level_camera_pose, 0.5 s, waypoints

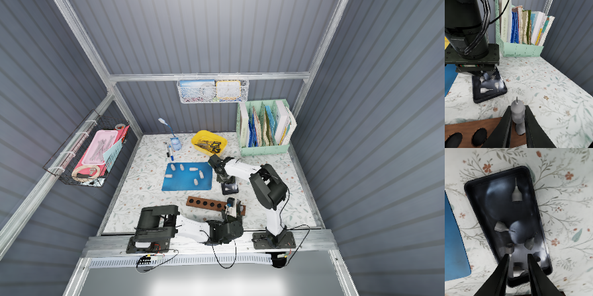R 21 851 448, 12 96 25, 99 -8 -13, 27. L 68 792 287, 39 26 89, 92 -21 -34, 20. Camera 892, -1 77 63, 100 1 0
R505713362512596525599492487027 L517698322539526589592479466020

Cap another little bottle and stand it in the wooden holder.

R502709362505596529599498490028 L513706321533531589594492468014
